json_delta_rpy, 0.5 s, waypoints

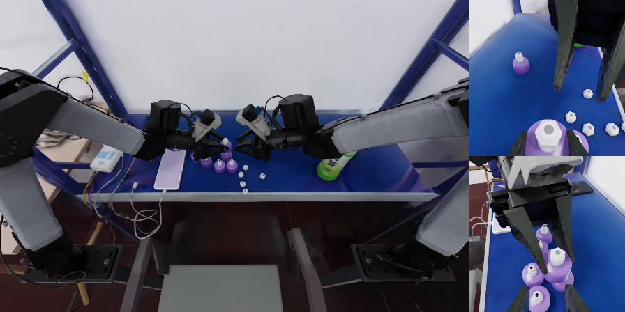R 289 -8 115, 22 88 -43, 97 -24 0, 32. L 310 37 89, 13 -93 -34, -99 -14 0, 32. Camera -83 4 550, 60 0 -80, 0 -100 -1

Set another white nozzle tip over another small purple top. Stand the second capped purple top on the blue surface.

{"right": {"position": {"x": -56.2, "y": -18.7, "z": 20.6}, "rotation": {"roll": 1.4, "pitch": -0.3, "yaw": -14.6}}, "left": {"position": {"x": 26.9, "y": -24.3, "z": 11.9}, "rotation": {"roll": -0.4, "pitch": -0.5, "yaw": 0.0}, "grip": 0.30}}
